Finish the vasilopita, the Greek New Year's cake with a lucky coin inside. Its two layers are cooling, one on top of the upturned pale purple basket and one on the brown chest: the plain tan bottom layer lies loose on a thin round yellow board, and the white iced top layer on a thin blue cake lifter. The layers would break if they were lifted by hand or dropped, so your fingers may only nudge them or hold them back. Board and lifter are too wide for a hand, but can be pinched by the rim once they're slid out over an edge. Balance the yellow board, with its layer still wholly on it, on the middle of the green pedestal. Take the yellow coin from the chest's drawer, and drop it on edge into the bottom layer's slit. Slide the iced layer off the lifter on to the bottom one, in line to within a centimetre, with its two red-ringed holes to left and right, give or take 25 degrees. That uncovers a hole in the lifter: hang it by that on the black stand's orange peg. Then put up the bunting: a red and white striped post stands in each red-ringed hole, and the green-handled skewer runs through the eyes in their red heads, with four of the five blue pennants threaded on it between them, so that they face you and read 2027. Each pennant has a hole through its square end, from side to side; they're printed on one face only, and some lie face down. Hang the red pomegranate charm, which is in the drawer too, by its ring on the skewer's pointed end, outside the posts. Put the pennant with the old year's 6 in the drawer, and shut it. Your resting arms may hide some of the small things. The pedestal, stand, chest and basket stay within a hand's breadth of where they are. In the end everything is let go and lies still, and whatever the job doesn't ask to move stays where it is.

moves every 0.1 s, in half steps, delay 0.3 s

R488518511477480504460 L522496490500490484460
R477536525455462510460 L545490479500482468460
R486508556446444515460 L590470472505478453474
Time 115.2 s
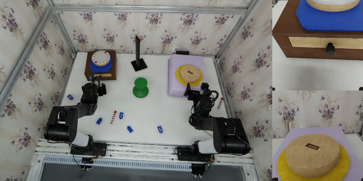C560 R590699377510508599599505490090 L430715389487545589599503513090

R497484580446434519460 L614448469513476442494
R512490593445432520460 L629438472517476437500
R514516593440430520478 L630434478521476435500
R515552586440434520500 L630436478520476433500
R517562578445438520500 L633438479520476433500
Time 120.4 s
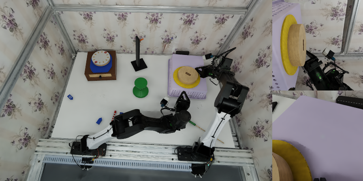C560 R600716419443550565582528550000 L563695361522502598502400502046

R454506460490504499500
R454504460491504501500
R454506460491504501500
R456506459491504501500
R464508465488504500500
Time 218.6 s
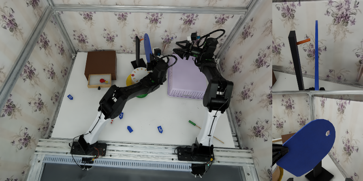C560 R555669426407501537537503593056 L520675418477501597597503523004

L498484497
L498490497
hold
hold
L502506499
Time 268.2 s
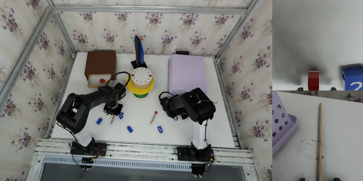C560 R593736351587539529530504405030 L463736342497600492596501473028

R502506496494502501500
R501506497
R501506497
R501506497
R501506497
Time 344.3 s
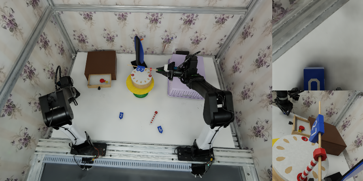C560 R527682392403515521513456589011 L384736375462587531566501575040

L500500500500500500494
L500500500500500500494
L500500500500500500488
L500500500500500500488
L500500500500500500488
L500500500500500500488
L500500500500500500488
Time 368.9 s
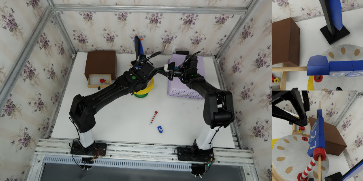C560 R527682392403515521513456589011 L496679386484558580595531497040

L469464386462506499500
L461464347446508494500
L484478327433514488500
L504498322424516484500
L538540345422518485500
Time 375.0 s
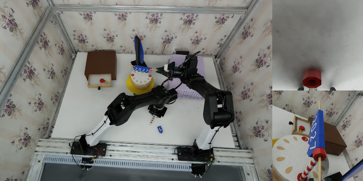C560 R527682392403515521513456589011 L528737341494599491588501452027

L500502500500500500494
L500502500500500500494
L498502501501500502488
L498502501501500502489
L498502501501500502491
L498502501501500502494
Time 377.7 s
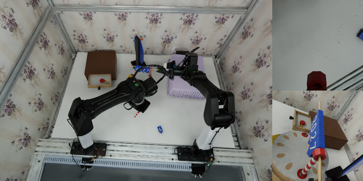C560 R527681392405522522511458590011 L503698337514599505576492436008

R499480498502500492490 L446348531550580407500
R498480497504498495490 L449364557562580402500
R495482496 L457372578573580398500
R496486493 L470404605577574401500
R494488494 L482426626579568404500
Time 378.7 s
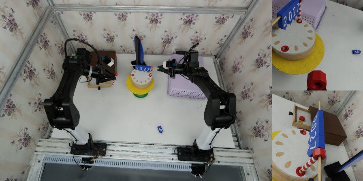C560 R528679393407528524510457590011 L471673374588546508517484403008

R494494494 L542456557527506475500
R497496495 L546444524522506478500
R498498497 L547440510519506480500
L536442498516506479500
L522446490512506481500
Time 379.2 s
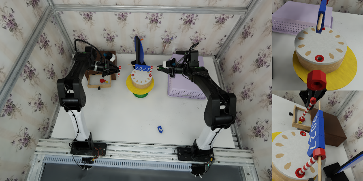C560 R528678392407528523509457590011 L475684393594532505508494400008

L513444486512506481500
L510438485513506483500
L510438485513506483500
L510438485513506483500
L510438485513506483500
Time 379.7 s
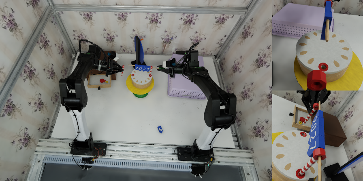C560 R528678392407528523509456590011 L479685394595532505507494400008

L510438485513506483500
L507440484513506483500
L506448487513506486500
L504466491507504489500
L502486496503502494500
hold
L500504500
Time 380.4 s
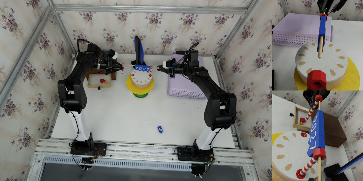C560 R528678392407528523509456590011 L479677393597525504505499400008

L500504500
L500504500
hold
hold
hold
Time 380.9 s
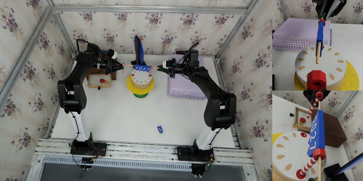C560 R528678392407528523509456590011 L480676393597523504504500400008

L505502504
L511502507
L516502504
L520506502
L521506500
L517502502
L514500504
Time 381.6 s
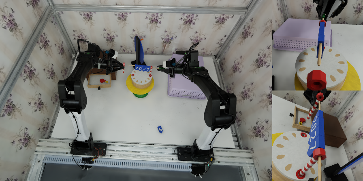C560 R528678392407528523509456590011 L481677393597523504504499400008

L512502505
L512504505
L511506503
L507504505
L505504504
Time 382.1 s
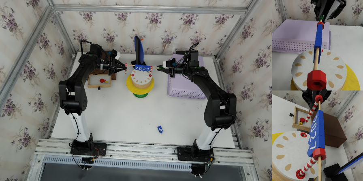C560 R528678392407528523509456589011 L484677392598522503504498400008

L505504504
L504504502
L504504502
L504504502
L504504502
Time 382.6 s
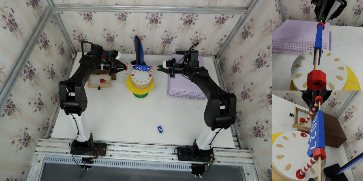C560 R528678392407528523509456589011 L485677392598522504504498400008

L503504501
hold
hold
hold
hold
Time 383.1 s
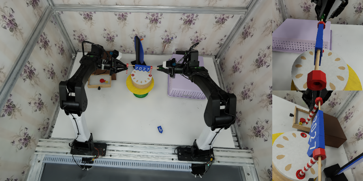C560 R528678392407528523509456589011 L486677392597523504504500400008

L506500503
L513500506
L522500506
L526500506
L526502506
L525498504
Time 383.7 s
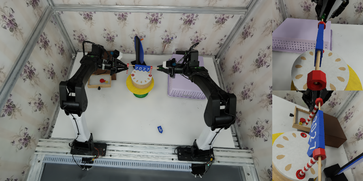C560 R528678392407528523509456589011 L487678392597524504504499400008

L524498502
L525500499
L516500500
L509500499
L504498500
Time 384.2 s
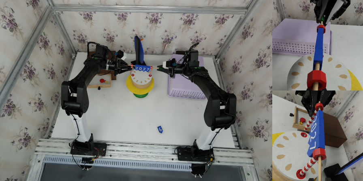C560 R528678392407528523509456589011 L492679392597524504504499400008

L504498500
L504498500
L504498500
hold
hold
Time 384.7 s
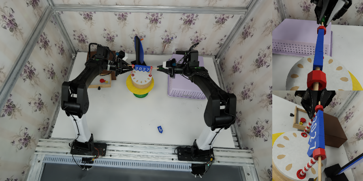C560 R528678392407528523509456590011 L493679392597524505505499400008

hold
hold
L499500498500502500514
L500500496498502501505
L487498494
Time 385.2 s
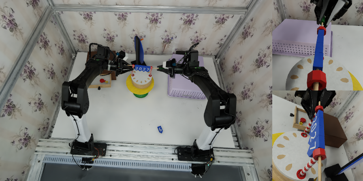C560 R528678392407528523509456589011 L494679392597524505505499400008

L477496492498502501495
L467490496
L466484497
L456478504503498498500
L451478507503492498500
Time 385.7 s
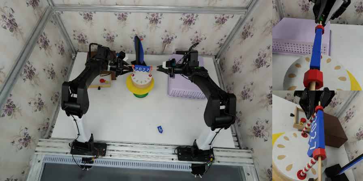C560 R527678392407528522508457590011 L493680391597525504504498400013

L444492502501486502500
L438502496500482507500
L412540488494482526500
L388574486489480545500
L358606485485482566500
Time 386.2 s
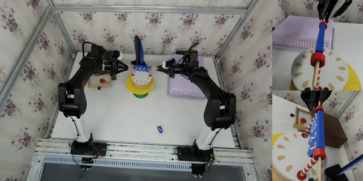C560 R527678392407528522508456590011 L484677391596527510510498401012

L338618482482484582500
L346608485487504598500
L359606487485520610500
L388594497485536615500
L407582498483544616500
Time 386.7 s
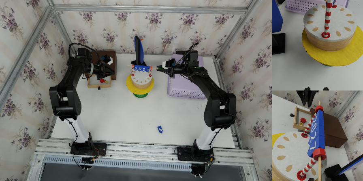C560 R527678392407528522508456590011 L462688390581555521524501403012

L420568505483548616500
L420560509485548615500
L424556511485544610500
L427554514486542605500
L445550508487532581500
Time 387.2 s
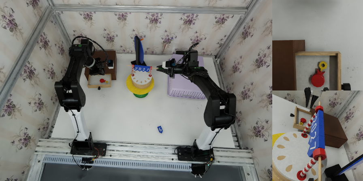C560 R527678392407528522508456590011 L447698397533594513500514401012

L459544505486524561500
L471534498488514535500
L479528496488506519500
L482524492487502510500
L484526493488502507500
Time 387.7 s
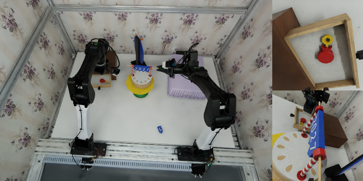C560 R527678392407528522508456590011 L442705400487599511472507404012

L486526492488502507500
L486526492488502507500
L486526492488500507500
L486526492487500505500
L489524493487500505500
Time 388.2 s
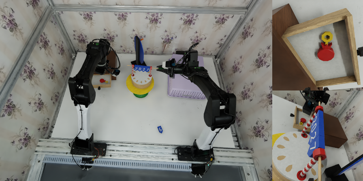C560 R527678392407528522508456590011 L441705400484598512470506405012

L490516494490500503500
L491504496
L494494497
L497494499
L501494502
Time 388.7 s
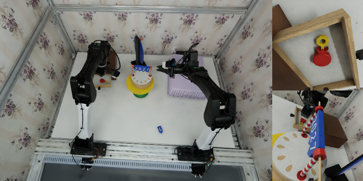C560 R527678392407528522508456590011 L440709399482598506470500405012

L501494502
L501496502
hold
hold
hold
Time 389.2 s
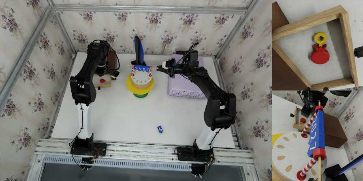C560 R527678392407528522508456589011 L440709399481598506470500405012

hold
hold
hold
hold
hold
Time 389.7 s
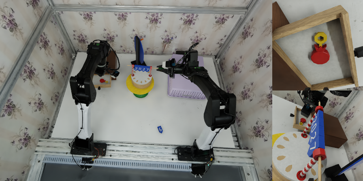C560 R527678392407528522508456589011 L440709399481598506470500405012

hold
hold
hold
hold
hold
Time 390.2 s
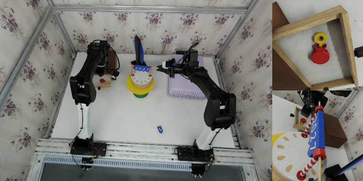C560 R527678392407528522508456589011 L440709399481598506470500405012

hold
hold
hold
hold
hold
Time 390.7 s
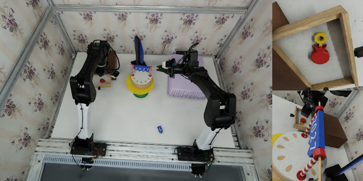C560 R527678392407528522508456589011 L440709399481598506470500405012

hold
hold
hold
hold
hold
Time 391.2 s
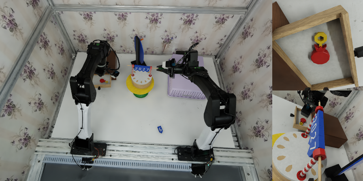C560 R527678392407528522508456590011 L440709399481598506470500405012

hold
hold
hold
hold
hold
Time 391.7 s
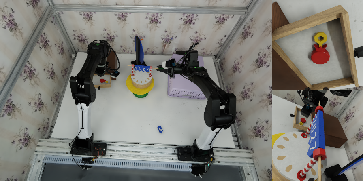C560 R527678392407528522508456590011 L440709399481598506470500405012

hold
hold
hold
hold
hold
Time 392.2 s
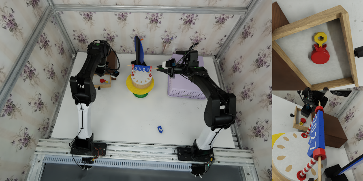C560 R527678392407528522508456590011 L440708399481598506470500405012

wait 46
L497520506504502500527
R502500499 L492540514511502498527
L489554509506502499515
R503500498 L491556508
R505500497 L497554511
R505500497 L501552506
R505500497 L500546504503500501500
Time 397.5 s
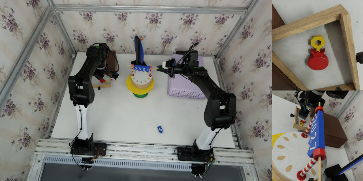C560 R527678392407528522508456590011 L438713399482598507469501405039

R505500497 L501544502500500500500
R505498497 L501532497
R503498498 L499522494496500500500
L499514494
L500510496
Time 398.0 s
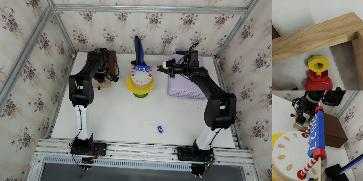C560 R528678392407528522508457590011 L438722399482598508469502405039

L500510496
L500510496
L500510496
L500510496
L500510496
L500510496
L500510496
L501508497
L501508497
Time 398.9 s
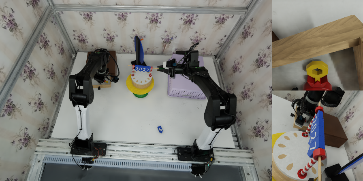C560 R528678392407528522508456590011 L437723398482598508469502405039

L499508498
L499508498
L500508500
L500508500
L500504500
L500504500
L500504500
L500504500
L500504500
L500504500
L500504500
L500504500
L500504500
hold
R502504499 L500504500500500500494
R502506499 L500504500500500500494
R502510499 L499504498500500500488
R502512499 L500504496498500501488
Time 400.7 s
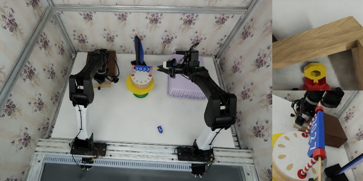C560 R528678391407528522508456590011 L437723398482598507469501405038

R502514499 L500504496498500501488
R500514500 L500504496498500501488
R500512500 L500504496498500501494
R501508502 L500504496498500501494
R499504503 L500504496498500501494
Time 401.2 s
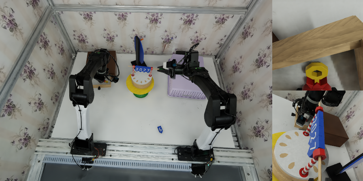C560 R528679391407528522509458590011 L437723399481598507469501405029

L500504496497500499504
L501504495
L501504495
L500504496
L500502496
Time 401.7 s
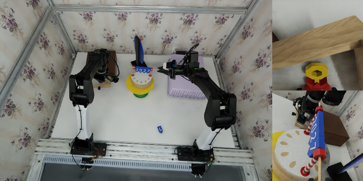C560 R528680391407528522509457590011 L437723399481598507469501405029

L500504496
L500504496
L500504496
L500502496
L500502496
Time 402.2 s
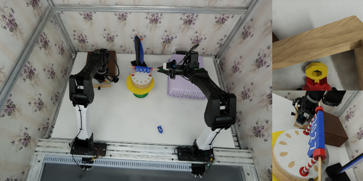C560 R528680391407528522508456589011 L437723399481598507469501405029

R497506499498500497490 L500476484493500500500
R496508500496500493490 L501448474488500500500
R494508501495500491490 L513432479490496487500
R490506503497500490490 L527418491498492476500
R490504506497502490490 L550418503506482446500
R489506509496502489490 L567424508506470423500
R484508509496502489490 L572426509506460402500
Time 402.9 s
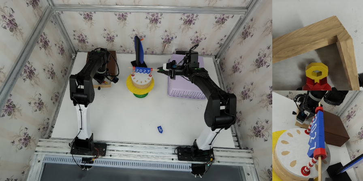C560 R528680391407529522507456590011 L438721396482598501469496405029

R485508511498502488490 L578416515508456389500
R485512511495502487490 L580404519512456385500
R485516511495502487490 L583392520516456383500
R485514511493502488490 L584370519519462381500
R484514509496500489490 L585352520523466379500
